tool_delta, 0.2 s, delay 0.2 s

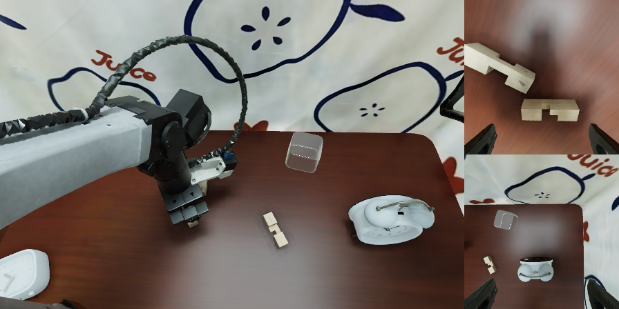R 288 238 203, 2 87 49, 100 0 -6, 93. L -112 498 210, 1 100 3, 43 2 -90, 93. Camera 552, -3 85 53, 100 4 0

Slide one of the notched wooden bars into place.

L495507506497497501500
